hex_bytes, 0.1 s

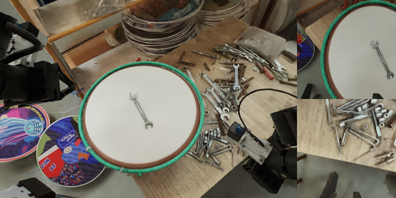R 202 538 144, -27 93 25, 67 -1 74, 18. L -217 345 259, 25 84 48, 96 -27 -4, 53. Camera 655, -7 84 54, 100 8 0

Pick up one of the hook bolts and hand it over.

7EA80C82181E7F87C8CF27C68387FD7F08087C59B0
